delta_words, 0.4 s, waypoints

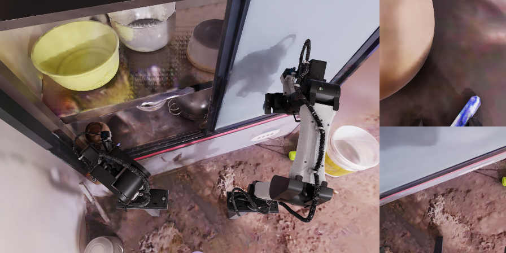R 328 604 428, 1 89 46, 100 1 -3, 94. L -339 895 388, -13 67 74, 99 1 16, 37. Camera 909, 2 87 49, 100 -2 0

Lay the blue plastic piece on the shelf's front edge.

R right 0 L right 6 down 10 near 7 tipnear 1 ccw 1 tipright 1 close 14
